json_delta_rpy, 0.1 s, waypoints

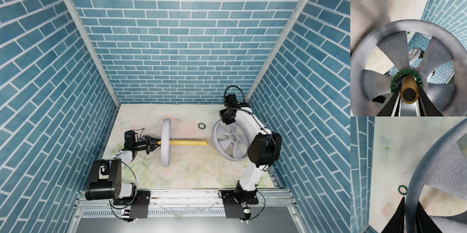R 451 -281 161, 39 -6 -92, -87 -34 -35, 16. L 285 161 139, 32 -93 -20, 57 2 82, 29. Camera -109 75 879, 63 -2 -77, -1 -100 1

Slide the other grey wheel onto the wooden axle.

{"right": {"position": {"x": -29.6, "y": 40.3, "z": 80.0}, "rotation": {"roll": 8.3, "pitch": -15.5, "yaw": 10.5}, "grip": 0.00}, "left": {"position": {"x": -0.4, "y": -0.1, "z": -0.5}, "rotation": {"roll": 0.0, "pitch": 0.4, "yaw": 0.1}, "grip": 0.00}}
